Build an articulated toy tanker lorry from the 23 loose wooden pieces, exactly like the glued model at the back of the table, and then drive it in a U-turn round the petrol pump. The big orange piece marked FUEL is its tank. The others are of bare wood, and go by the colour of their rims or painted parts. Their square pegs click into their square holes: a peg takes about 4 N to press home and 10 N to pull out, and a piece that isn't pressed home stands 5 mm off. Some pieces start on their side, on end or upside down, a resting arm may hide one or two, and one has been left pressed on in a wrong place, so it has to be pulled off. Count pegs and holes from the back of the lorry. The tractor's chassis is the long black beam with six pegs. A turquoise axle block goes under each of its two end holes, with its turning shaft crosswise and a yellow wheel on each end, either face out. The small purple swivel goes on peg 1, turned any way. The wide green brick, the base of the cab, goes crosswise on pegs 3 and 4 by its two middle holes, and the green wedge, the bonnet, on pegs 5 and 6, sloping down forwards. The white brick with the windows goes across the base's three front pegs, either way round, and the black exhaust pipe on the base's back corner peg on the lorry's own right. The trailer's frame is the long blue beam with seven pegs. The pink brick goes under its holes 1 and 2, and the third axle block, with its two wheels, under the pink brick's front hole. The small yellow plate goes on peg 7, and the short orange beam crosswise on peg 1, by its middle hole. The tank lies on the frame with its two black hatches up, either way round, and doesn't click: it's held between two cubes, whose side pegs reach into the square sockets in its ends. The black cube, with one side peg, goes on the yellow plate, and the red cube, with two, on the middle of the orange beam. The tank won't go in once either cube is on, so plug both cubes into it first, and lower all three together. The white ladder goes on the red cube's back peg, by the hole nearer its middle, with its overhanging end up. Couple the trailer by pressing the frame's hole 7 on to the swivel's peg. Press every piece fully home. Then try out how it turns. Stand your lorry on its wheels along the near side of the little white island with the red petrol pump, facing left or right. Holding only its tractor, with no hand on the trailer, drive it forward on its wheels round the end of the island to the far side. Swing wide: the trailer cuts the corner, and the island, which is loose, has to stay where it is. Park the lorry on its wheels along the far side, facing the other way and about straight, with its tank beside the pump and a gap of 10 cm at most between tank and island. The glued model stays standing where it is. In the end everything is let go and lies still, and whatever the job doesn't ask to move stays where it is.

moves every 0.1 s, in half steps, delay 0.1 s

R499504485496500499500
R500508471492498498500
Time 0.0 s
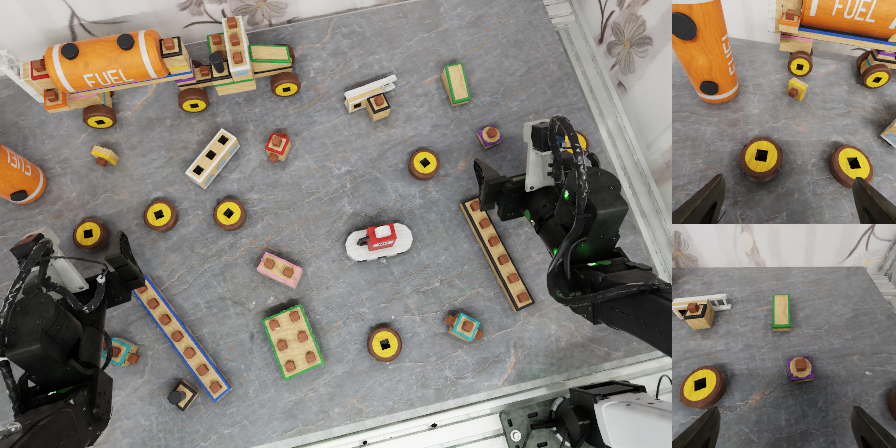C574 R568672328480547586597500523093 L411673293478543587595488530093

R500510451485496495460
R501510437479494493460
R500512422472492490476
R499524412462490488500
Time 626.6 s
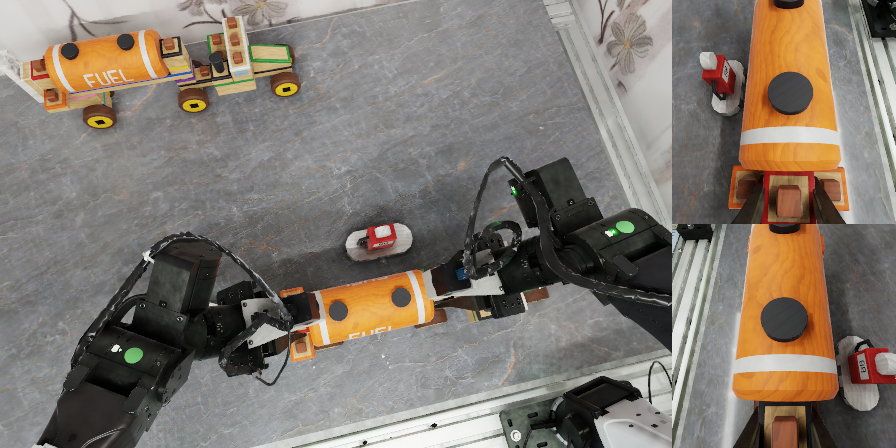C574 R534662274430570485479500598031 L489660265569571512519498402031

R506498499498502498490 L499502496498500500490
R502488500502502502490 L503490503503500497490
R502488500 L503492503
R502490500 L503492503
R502490500 L502492500
R502490500 L502494500
R502490500 L502494500
R502490500 L502494500
R502490500 L502494500
R502490500 L502494500
R500492502 L502494500
R500494502 L502496502
R499496504
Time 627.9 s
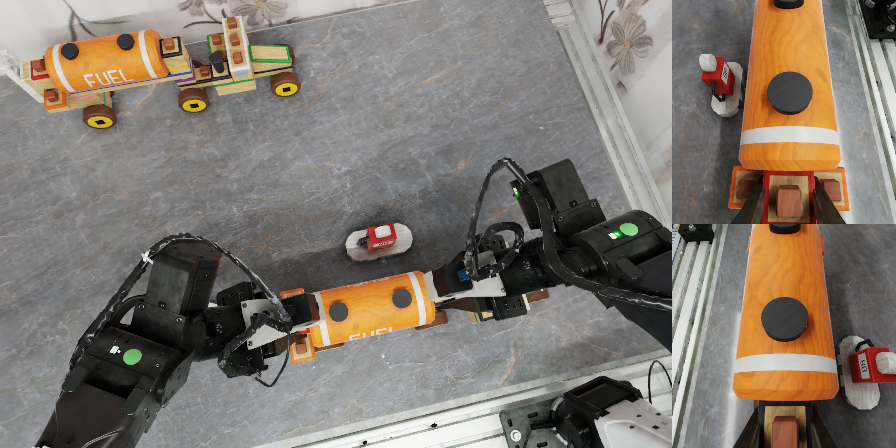C574 R534661274430570485480501598031 L489660264569571512519498402031

R499496504
R498496502
R498496502
R498496502
R498496502
R498496502
R498496502
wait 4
R507512497497500493490 L493514494495500505490
R516528493495502487490 L486530487490498510490
R522540491494502480490 L479544481486496515490
R529552490493504476490 L473556474482496519490
R535562487492504472490 L469566471479494522490
R540568484490504469490 L464574466476494526490
R538564486490504471490 L466568470478494524490
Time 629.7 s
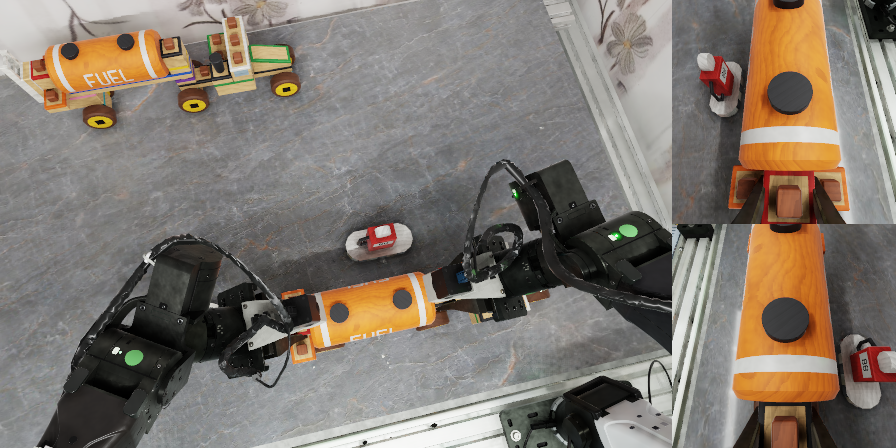C574 R535662273431571486480500598031 L489660264570571512519498402031

R536562485490504471490 L464568470478494524490
R524538491494504482490 L476544480484496517490
R511516496495502493490 L486522491492498509490
R504502499498500500490 L492506498497498503490
R495490503501500504490 L499492504502500500490
R497490503 L498494502
R498494502 L498494502
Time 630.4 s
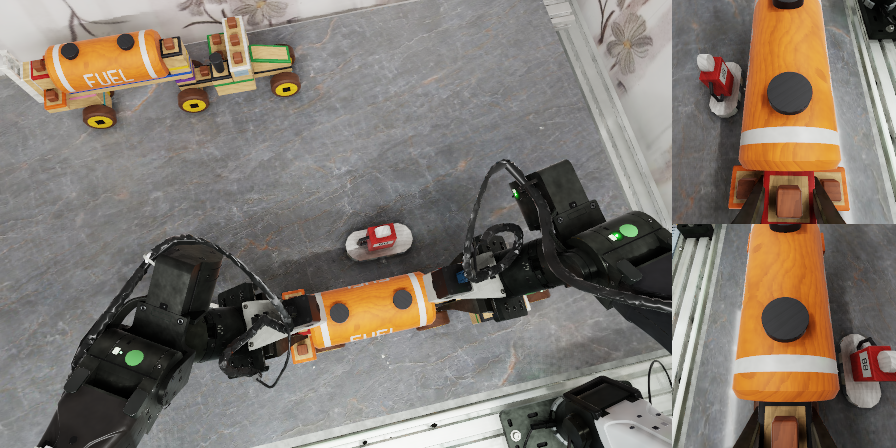C574 R535661273431571486480500598031 L489660264570571512519498402031

R498496500 L498494502
L498496502
L498496502
L498496502
L498496502
L498498502
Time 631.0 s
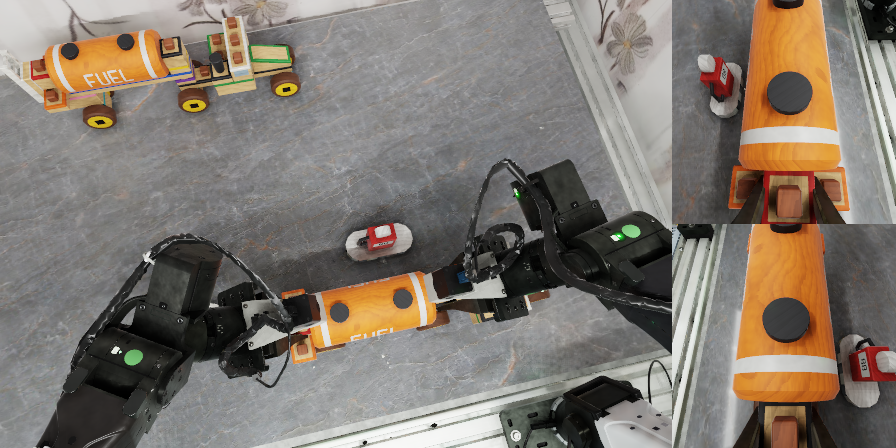C574 R535661273431571486480500598031 L489660264570571512519498402031

hold
hold
hold
R509516496497500493490 L491516494495498505490
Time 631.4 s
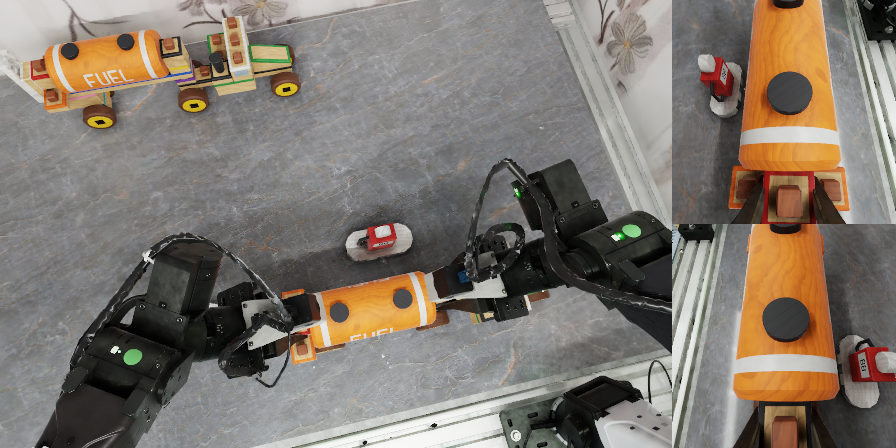C574 R535661273431571486480500598031 L489660264569571512519497402031

R518532492495502487490 L485532486492498510490
R527546487492502480490 L478544481486496515490
R534560485489504473490 L473558474482496519490
R541568482488504469490 L468568469479494522490
R545574481489504465490 L465576464477494524490
R547572483490504463490 L466572466478494524490
R546568485490504463490 L466568468478494524490
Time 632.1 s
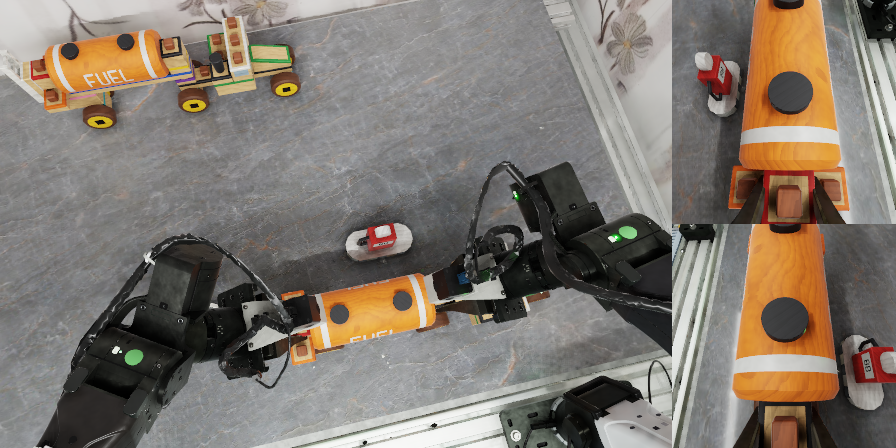C574 R535662273431570485480501598031 L489660264569571511519497402031

R531542490493502476490 L478546479484496515490
R515518497497502487490 L490522492492498507490
R508504502499500494490 L497506497497498503490
R499490506502500498490 L503492505502500498490
R499492504 L502494502
R499496504 L502496502
hold
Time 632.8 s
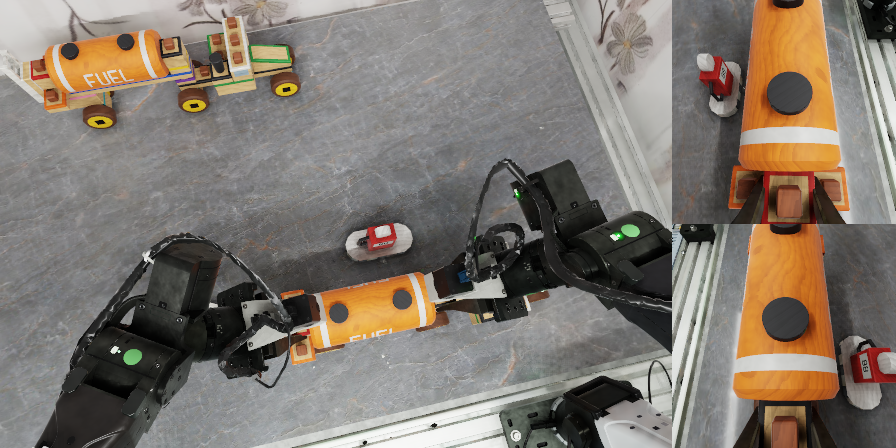C574 R534661273431570485480501598031 L489660264569571511519497402031

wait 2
R502502502 L502502502
R502506502498500498490 L502506502498500500490
R502508502 L502508502
R502512502497500497490 L502510502496500501490
R502510502 L502510502
R502510502 L502510502
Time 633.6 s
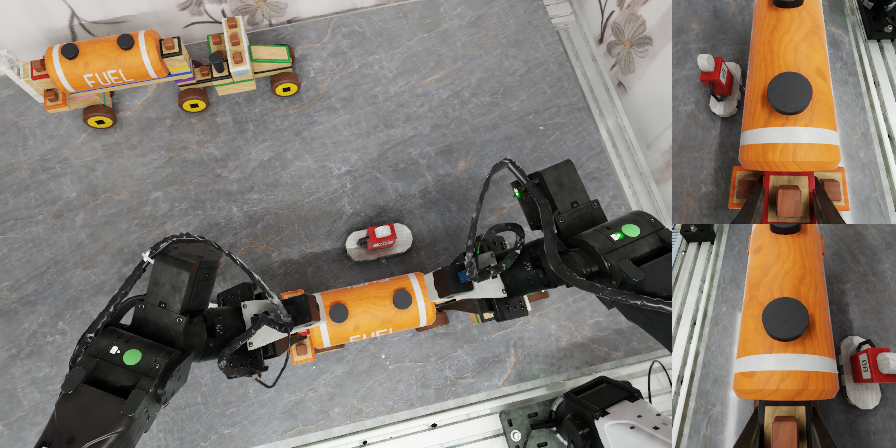C574 R534661273431570485480501598031 L489660264569571511519497402031

R502510500 L502512500
R502512500 L502512500
R502512500 L502512500
R502510500 L502508500
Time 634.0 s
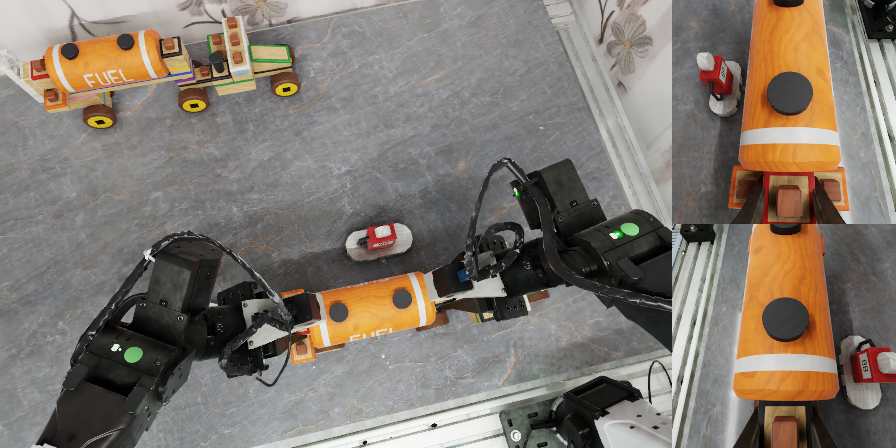C574 R534661273431571485480502598031 L489660264569572511519497402031

R500506500 L500506500
R500506500 L500506498
R500504498 L500506498
R500504500 L500506498
R500504498 L500506498
R500504498 L500506500
L500506498
L498506498
L498506498
L498506498
L498506498
L498506498500500500516
L498506498500500500516
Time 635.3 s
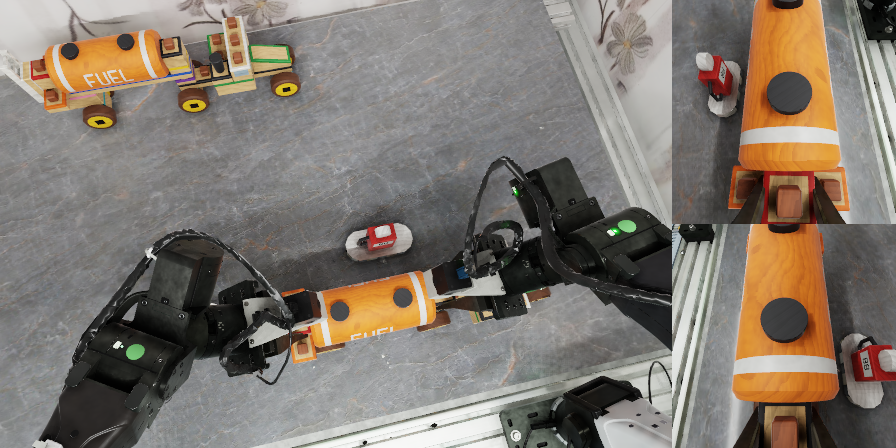C574 R535662274431571484480503598031 L489660264569571511519496402031

L498506498500500500515
R502504498 L498500500
R502504498
hold
L494494499
L492486498
L486474497
L480462496
L477454495
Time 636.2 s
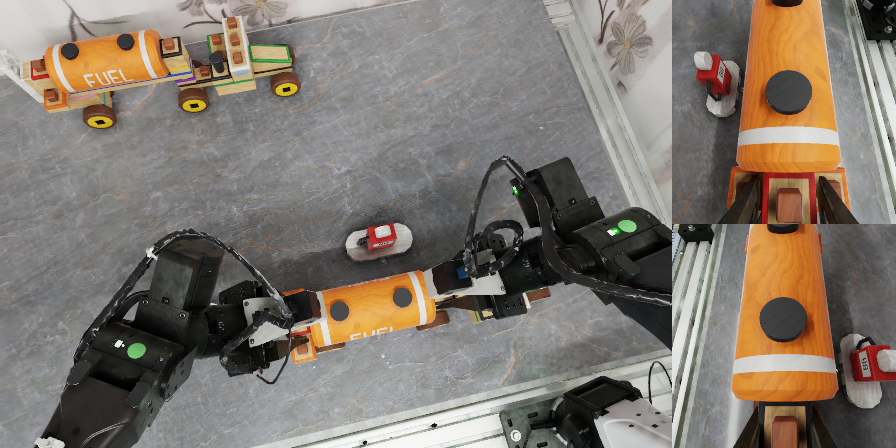C574 R534661274431570485481502598031 L489661264570571510519495402042

R504502499 L474444496
R503502497 L482450498
R503502497 L495456497
L501462496
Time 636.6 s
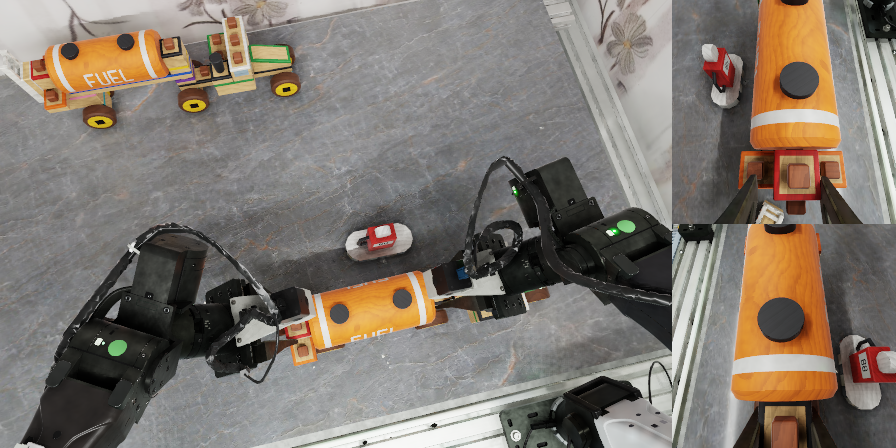C574 R534662274431570485480501598031 L486658264568572509520494402046

L502464498507502497500
L502462500507502497500
L503462503507502495500
L503466503507502495500
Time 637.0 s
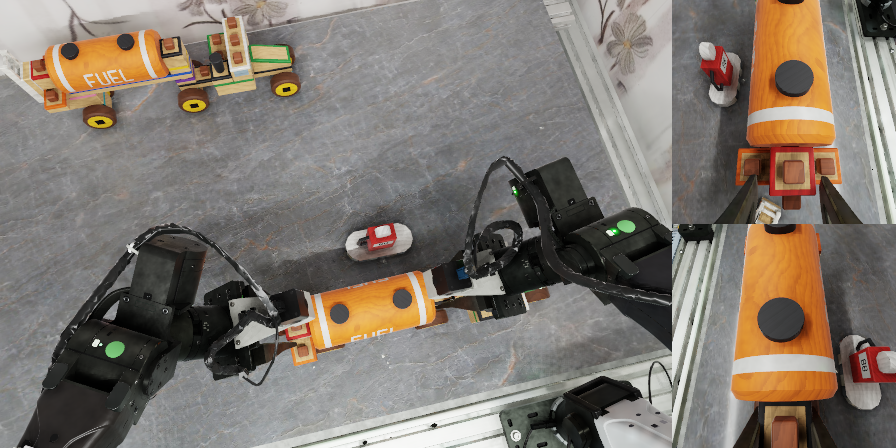C574 R534662274431570485480501598031 L486657263568573509520494402046

L502480500
L501492496
hold
hold
